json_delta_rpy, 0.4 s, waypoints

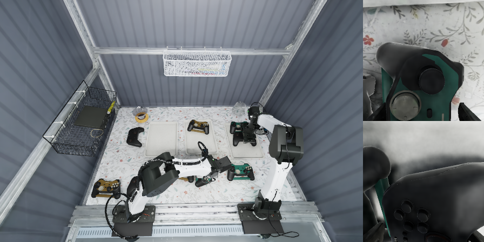R 433 -350 40, 19 0 -98, -98 1 -19, 86. L 200 -55 38, 36 0 -93, 0 -100 0, 77. Camera -118 78 867, 64 -1 -77, -2 -100 0

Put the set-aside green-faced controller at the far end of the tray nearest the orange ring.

{"right": {"position": {"x": -16.9, "y": 1.5, "z": 33.4}, "rotation": {"roll": 0.2, "pitch": 2.2, "yaw": 0.0}, "grip": 0.91}, "left": {"position": {"x": -13.9, "y": 10.3, "z": 43.2}, "rotation": {"roll": 1.8, "pitch": 6.0, "yaw": 0.0}}}
